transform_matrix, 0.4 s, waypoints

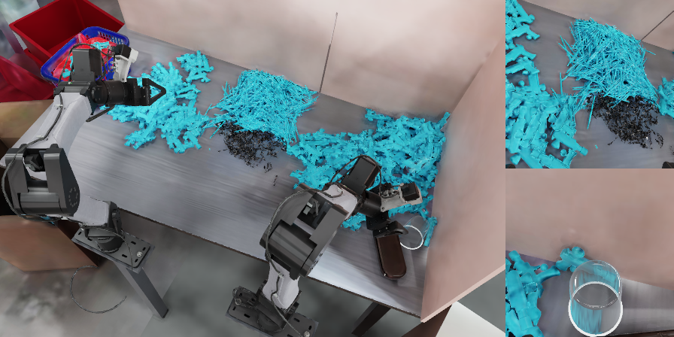R 339 -429 110, 31 -80 -51, -93 -36 1, 77. L 345 284 238, 79 -31 -53, -6 -90 43, 91. Camera -234 -290 1001, 51 24 -83, 42 -91 0
right matrix: 0.190 -0.932 0.308 0.339 -0.472 -0.362 -0.804 -0.429 0.861 0.008 -0.508 0.110; gripper: 0.077
left matrix: 0.612 -0.061 0.788 0.345 0.307 -0.900 -0.309 0.284 0.729 0.431 -0.532 0.238; gripper: 0.091

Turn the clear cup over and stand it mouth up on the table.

right matrix: 0.218 -0.922 0.319 0.347 -0.528 -0.386 -0.757 -0.452 0.821 -0.003 -0.571 0.088; gripper: 0.076
left gripper: 0.092
